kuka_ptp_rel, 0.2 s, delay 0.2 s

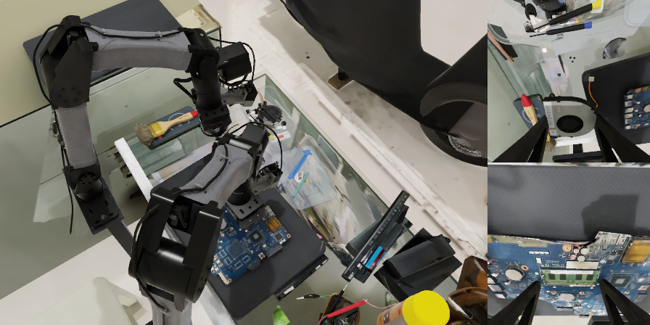R joints 36 107 76 -60 1 31, 269 -32 53, -2 -1 -100, 8 -100 1, 83. L joints -8 102 80 -64 1 5, 338 188 98, 6 -1 -100, -22 -97 0, 63. Camera 78 -343 872, 29 43 -85, 84 -55 0

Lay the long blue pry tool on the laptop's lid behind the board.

R: PTP_REL {A1 -0.87, A2 2.59, A3 4.63, A4 -0.09, A5 0.42, A6 -2.73}
R: GRIP(83.6)
L: GRIP(52.8)
